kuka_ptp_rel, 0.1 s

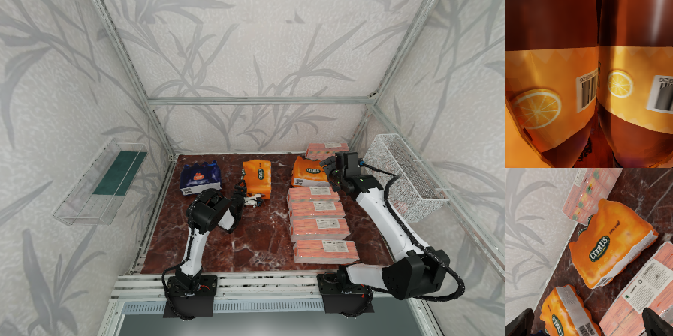R joints 10 76 72 -38 12 67, 382 -274 267, 75 -7 -65, -60 -48 -64, 92. L joints -32 125 41 73 -21 86, 443 107 58, 97 -17 -20, -19 3 -98, 88. Camera -116 57 901, 64 0 -77, -1 -100 -1

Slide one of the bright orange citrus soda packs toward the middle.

R: GRIP(92.7)
L: PTP_REL {A1 -1.63, A2 -0.51, A3 -1.51, A4 0.62, A5 -3.24, A6 -0.84}
L: GRIP(48.6)
